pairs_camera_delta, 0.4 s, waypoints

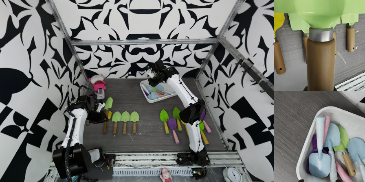R 113 -66 885, -26 16 95, 77 -56 31, 36. L -209 194 771, 45 42 79, 89 -21 -39, 23. Camera 884, 0 -63 -78

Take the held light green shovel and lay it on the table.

R: position x=+18 y=+27 z=+20 rotation rx=-7.1 ry=+4.1 rz=-3.0 grip=+1 | L: position x=-102 y=+51 z=+28 rotation rx=-7.6 ry=-24.2 rz=+14.9 grip=-23
